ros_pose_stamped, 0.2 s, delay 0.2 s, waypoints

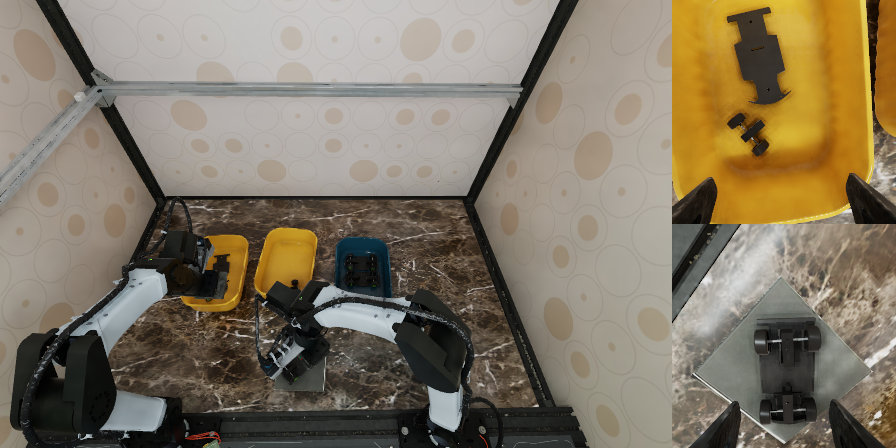R 155 22 54, -13 16 -98, 74 67 1, 63. L 325 279 91, 39 -6 -92, -8 -100 3, 91. Camera -116 -44 866, 65 -2 -76, -2 -100 2
right_pose: {position: {x: 0.1550, y: 0.0216, z: 0.0542}, orientation: {x: -0.401, y: -0.910, z: -0.047, w: 0.091}}
right_gripper: {position: 0.0632}
left_pose: {position: {x: 0.3249, y: 0.2785, z: 0.0911}, orientation: {x: 0.979, y: -0.037, z: 0.198, w: 0.023}}
left_gripper: {position: 0.0914}

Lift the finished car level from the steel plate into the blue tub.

right_pose: {position: {x: 0.1524, y: 0.0245, z: 0.0595}, orientation: {x: -0.402, y: -0.908, z: -0.051, w: 0.106}}
right_gripper: {position: 0.0640}
left_pose: {position: {x: 0.3353, y: 0.2852, z: 0.0983}, orientation: {x: 0.975, y: -0.026, z: 0.220, w: 0.009}}
left_gripper: {position: 0.0922}
